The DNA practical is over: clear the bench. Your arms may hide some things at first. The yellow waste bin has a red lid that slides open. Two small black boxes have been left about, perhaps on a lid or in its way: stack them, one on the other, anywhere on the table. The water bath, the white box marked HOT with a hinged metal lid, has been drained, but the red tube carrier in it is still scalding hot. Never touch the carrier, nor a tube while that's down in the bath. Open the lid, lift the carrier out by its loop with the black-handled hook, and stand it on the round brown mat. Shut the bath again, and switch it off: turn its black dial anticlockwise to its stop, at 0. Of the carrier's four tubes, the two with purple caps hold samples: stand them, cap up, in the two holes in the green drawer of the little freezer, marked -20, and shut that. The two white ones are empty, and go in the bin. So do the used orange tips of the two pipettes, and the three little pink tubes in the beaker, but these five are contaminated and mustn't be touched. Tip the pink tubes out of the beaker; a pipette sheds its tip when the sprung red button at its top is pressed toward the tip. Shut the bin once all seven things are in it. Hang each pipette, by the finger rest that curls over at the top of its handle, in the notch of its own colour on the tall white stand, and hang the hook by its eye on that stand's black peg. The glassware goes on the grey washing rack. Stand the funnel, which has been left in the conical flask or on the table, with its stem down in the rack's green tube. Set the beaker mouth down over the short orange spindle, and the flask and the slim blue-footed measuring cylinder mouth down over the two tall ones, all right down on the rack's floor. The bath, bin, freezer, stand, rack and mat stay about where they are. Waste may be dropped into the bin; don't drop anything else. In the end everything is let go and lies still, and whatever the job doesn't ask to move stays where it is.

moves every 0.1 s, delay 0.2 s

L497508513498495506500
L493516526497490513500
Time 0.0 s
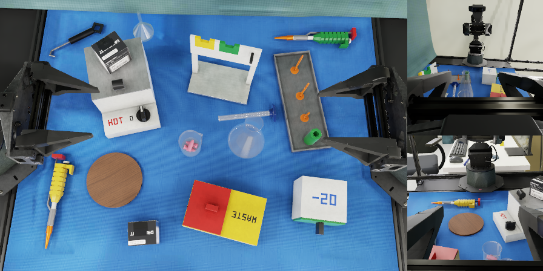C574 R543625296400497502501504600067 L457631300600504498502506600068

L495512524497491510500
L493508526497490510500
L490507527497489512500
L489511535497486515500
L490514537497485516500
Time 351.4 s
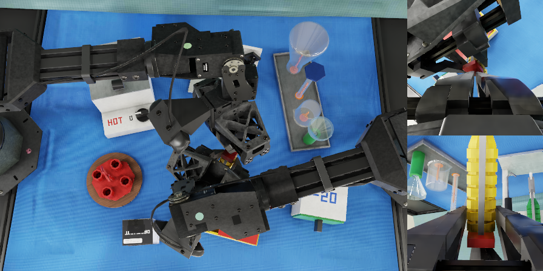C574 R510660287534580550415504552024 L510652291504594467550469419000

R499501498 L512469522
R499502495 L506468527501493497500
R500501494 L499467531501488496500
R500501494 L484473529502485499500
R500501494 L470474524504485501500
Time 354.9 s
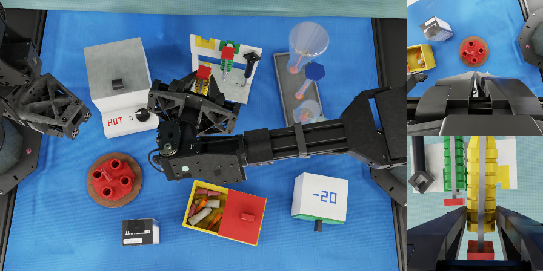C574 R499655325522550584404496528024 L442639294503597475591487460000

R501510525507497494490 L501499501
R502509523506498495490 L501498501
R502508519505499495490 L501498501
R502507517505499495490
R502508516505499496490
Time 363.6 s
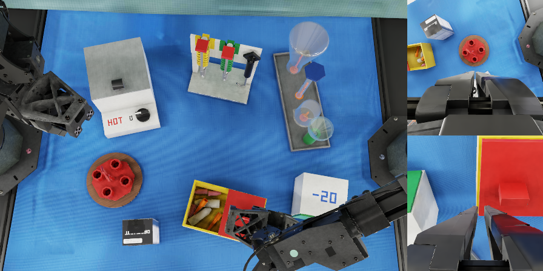C574 R528682262507596526403500525005 L442639295503597475591487460000

R474501503
R473500504
R473500504
R481499501
R483499501
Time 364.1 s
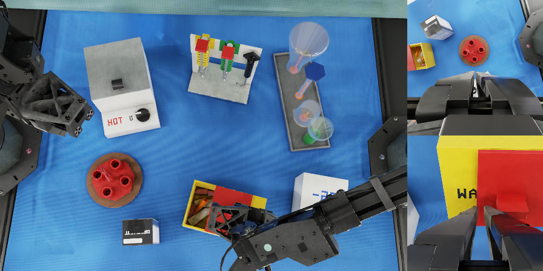C574 R520685264508596526403501525005 L442639295503597475591487460000

R483499501
R482499501
R487500500
R489499500
R489499499
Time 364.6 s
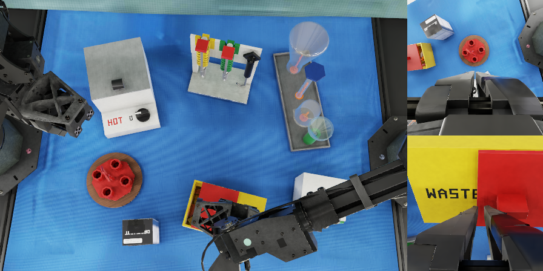C574 R514685266508596526403501525005 L442639295503597475591487460000

R488499500
R488499500
R488498500
R489498500
R492499499
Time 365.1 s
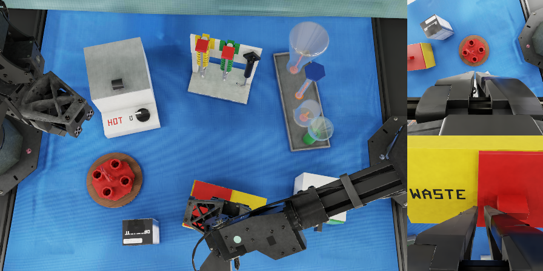C574 R511685267508596526403501525005 L442639295503597475591487460000

R493499499
R494499499
R495499499
R495499499
R495499499
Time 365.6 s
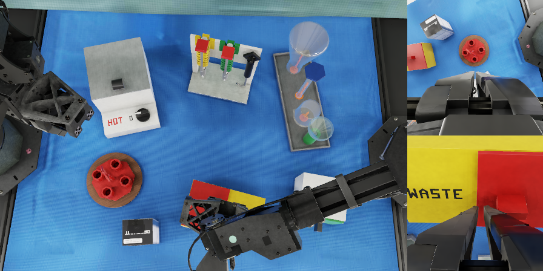C574 R509685267509596526403502525004 L442639295503597475591487460000

R496499499
R498499500
R499500499
hold
hold
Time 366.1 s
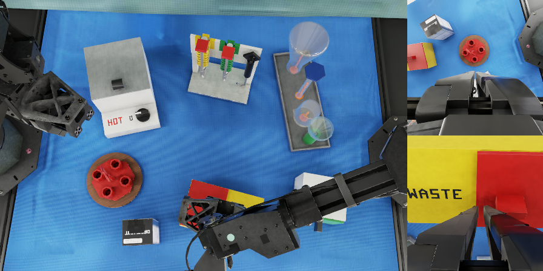C574 R508684267508596525403502525004 L442639295503597475591487460000

hold
R504487499
R508474498
R514465500499500502500
R519461501497500504500
R530458504495500507500
R539456507493500509500
R546453510492500512500
R551454513492500513500
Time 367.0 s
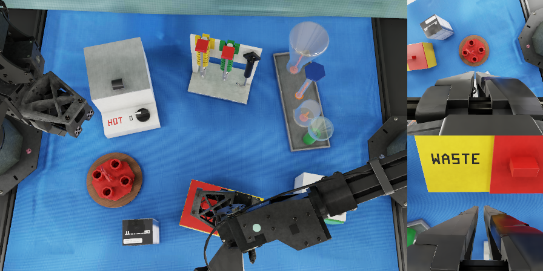C574 R515672269503598522403497526004 L442639295503597475591487460000

R553457515492500514500
R554460515492500514500
R555462515492500514536
R555465516492500513536
R556467516492500513523
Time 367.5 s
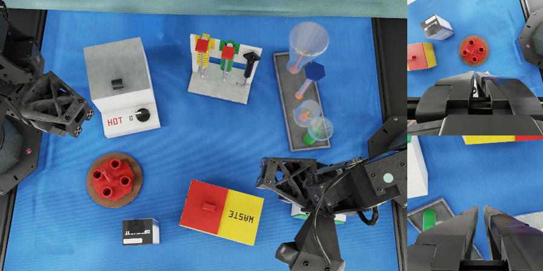C574 R536651274480598510406478526010 L442639295503597475591487460000

R555469516492500513506
R537484510496500507500
R518499504
R506508499500500497500
R503508498500500497500
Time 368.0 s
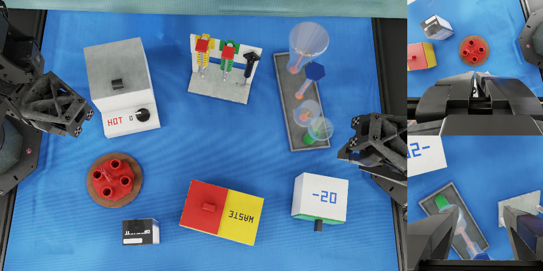C574 R556636281460592500413461530039 L442639295503597475591487460000

R503508498501499497500
R503508498501499497500
R502507498
R500505498
R500503498
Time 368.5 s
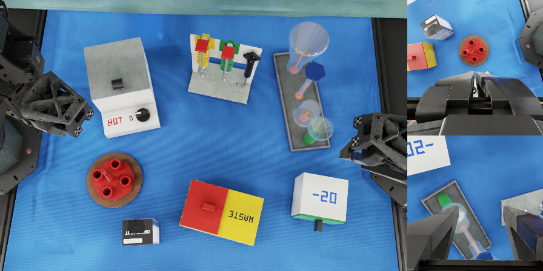C574 R557637281461592501412462530039 L442639295503597475591487460000

hold
hold
hold
hold
hold
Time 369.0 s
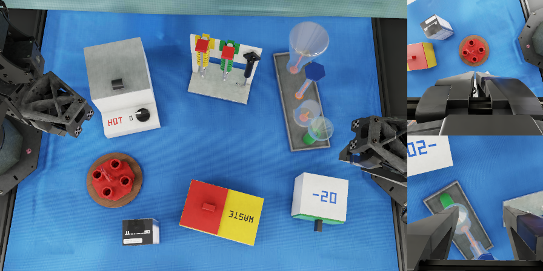C574 R557638280462592501412463529039 L442639295503597475591487460000

hold
hold
hold
hold
hold
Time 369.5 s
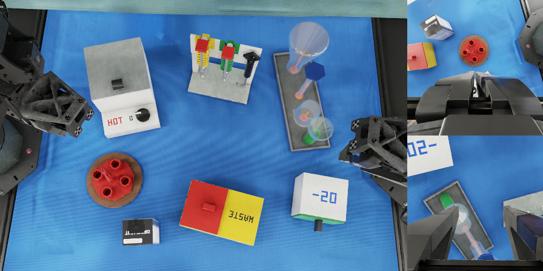C574 R557638280462593501412464529039 L442639295503597475591487460000

hold
hold
hold
hold
hold
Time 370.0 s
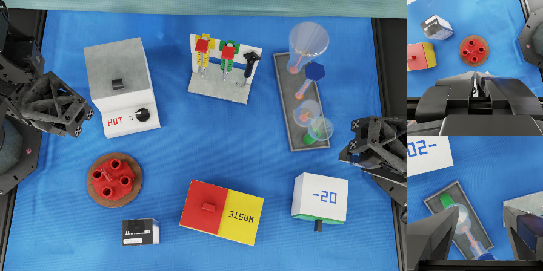C574 R557638280462593501412464529039 L442639295503597475591487460000

done
